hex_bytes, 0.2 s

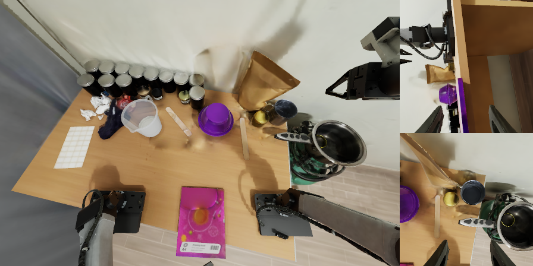R 358 260 224, 1 88 48, 100 -1 -1, 51. L 36 566 -254, 70 18 69, -13 98 -13, 56. Camera 572, 0 92 38, 100 0 0

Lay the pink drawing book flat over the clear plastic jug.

80080080080080080071A80A7C381D8038137B0685
